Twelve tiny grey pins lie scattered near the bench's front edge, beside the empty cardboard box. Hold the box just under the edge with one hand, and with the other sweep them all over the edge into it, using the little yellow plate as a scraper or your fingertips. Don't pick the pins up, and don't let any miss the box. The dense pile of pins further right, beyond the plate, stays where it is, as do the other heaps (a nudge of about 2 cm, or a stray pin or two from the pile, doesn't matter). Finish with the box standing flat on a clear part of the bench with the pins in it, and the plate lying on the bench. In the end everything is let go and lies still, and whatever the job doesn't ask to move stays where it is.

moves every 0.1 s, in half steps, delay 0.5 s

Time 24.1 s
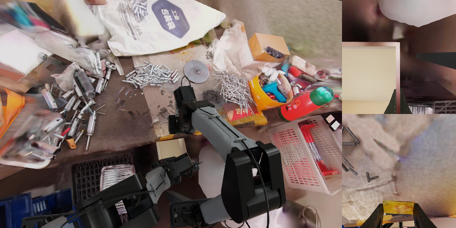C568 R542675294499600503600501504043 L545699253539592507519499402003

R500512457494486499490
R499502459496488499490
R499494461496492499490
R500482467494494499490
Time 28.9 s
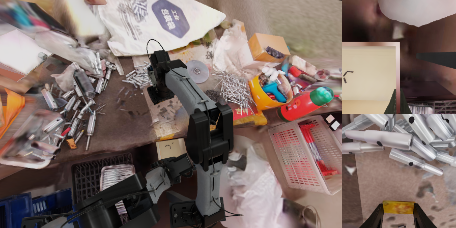C568 R523675326498600505590500544043 L545699253538592507519499402003

R528522448491502496490
R530520449491502496490
R530522449489502496490
R530520449490502498490
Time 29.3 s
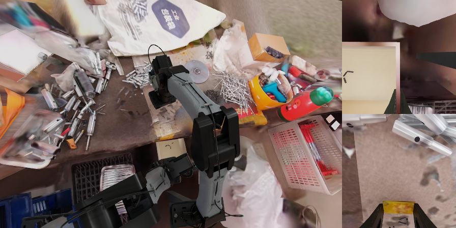C568 R524675321498600505589500545043 L545699253538592507519499402003

R529520450490502498490
R532520449491502496490
R529520450491502496490
R530520449492502497490
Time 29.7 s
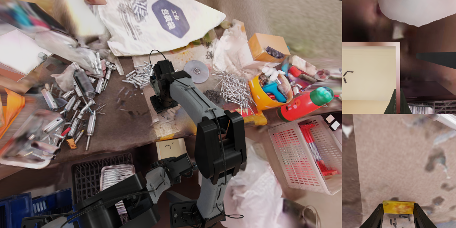C568 R526675317498600504589500545043 L545699253538592507519499402003

R530520449492502499490
R530518449491502496490
R532518449491502496490
R531518451492500497490
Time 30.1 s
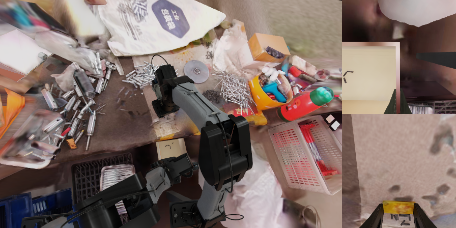C568 R527675312498600504589500545043 L545699253538592507519499402003

R529518450492500499490
R530518449490502498490
R530518449491502496490
R529518450492502497490
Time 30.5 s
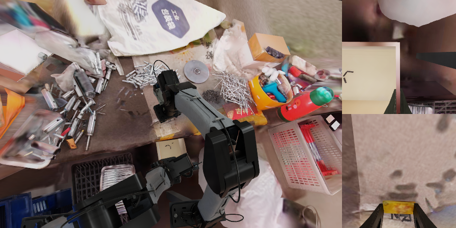C568 R529675308498600504589500545043 L545699253538592507519499402003

R529518450492502497490
R530518449492502497490
R530518447492502497490
R530516449492502499490
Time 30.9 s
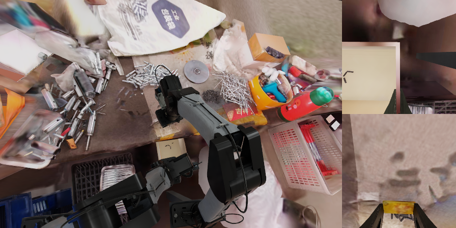C568 R531675303498600503589501545043 L545699253538592507519499402003

R533518443489502496490
R532516445491506496490
R530516447491510496490
R530516447492512499490
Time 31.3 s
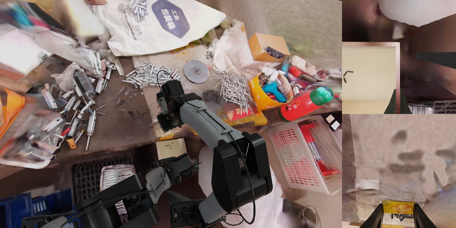C568 R532675299497600504589500545043 L545699253538592507519499402003

R527516450492514499490
R528516448492516499490
R527516450492518497490
R527512450492518497490
